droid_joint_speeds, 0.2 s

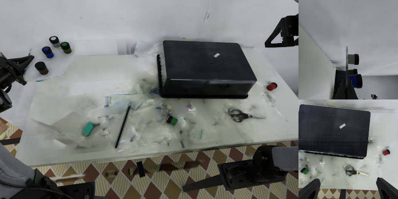R joints -13 77 100 -84 -6 -12, 280 -351 315, 49 1 -87, 1 -100 -1, 92. L joints 34 133 64 74 70 -94, 479 437 116, 79 -61 1, -1 1 100, 3. Camera -27 80 567, 53 -13 -84, -14 -99 6

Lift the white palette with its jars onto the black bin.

[0.00, 0.00, 0.00, 0.00, 0.00, 0.00, 0.00, -0.20, -0.12, -0.19, 0.02, -0.16, 0.04, 1.00]
